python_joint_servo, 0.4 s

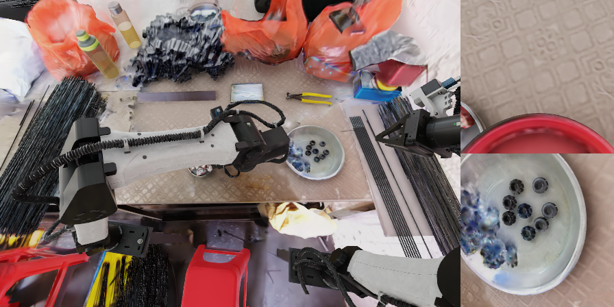R joints -29 91 82 -77 -28 -20, 294 -376 184, 30 38 -88, -7 -91 -41, 27. L joints -60 124 100 -71 -39 -94, 289 10 84, 51 37 -78, 54 -84 -5, 77. Camera 42 -73 593, 40 11 -91, 13 -99 -6
right.servo_j([-0.512, 1.580, 1.428, -1.336, -0.495, -0.353])
right.gripper.move(0.027)
left.servo_j([-1.048, 2.171, 1.741, -1.232, -0.672, -1.641])
left.gripper.move(0.077)

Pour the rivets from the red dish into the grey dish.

right.servo_j([-0.599, 1.809, 1.359, -1.288, -0.665, -0.455])
left.servo_j([-1.111, 2.291, 1.786, -1.166, -0.990, -1.737])
left.gripper.move(0.035)
